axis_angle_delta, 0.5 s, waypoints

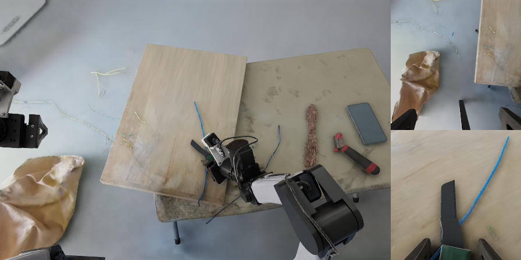R 346 -77 14, 54 54 -64, 70 -71 0, 53. L 274 350 313, 44 -1 -90, -3 -100 0, 92. Camera -5 -47 904, 45 2 -89, 5 -100 0

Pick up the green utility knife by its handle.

right position: 0.0 0.1 0.0; rotation: 0.23 0.97 -0.10 0.4; gripper: 0.0
left position: 0.0 0.0 0.0
